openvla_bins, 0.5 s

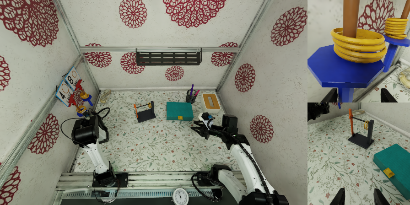R 241 135 749, -77 -13 63, 55 -63 54, 37. L -468 97 915, -75 -46 48, 64 -67 37, 55. Camera 885, 0 -64 -77

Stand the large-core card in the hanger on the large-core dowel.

128 128 128 128 128 128 104 135 132 122 129 128 128 153
